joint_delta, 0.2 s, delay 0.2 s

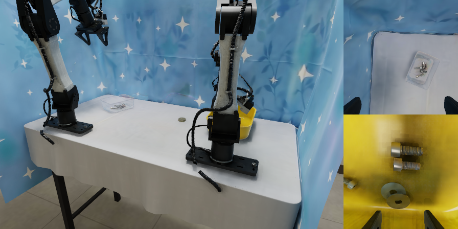R joints 12 93 54 -49 -2 99, 264 -239 39, 2 5 -100, -100 -5 -2, 49. L joints 14 77 97 -85 5 11, 269 349 307, 45 1 -89, 2 -100 0, 94. Camera -552 -388 370, 85 38 -37, 40 -91 0

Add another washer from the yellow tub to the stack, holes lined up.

R498532485547484439501 L500500500500500500501
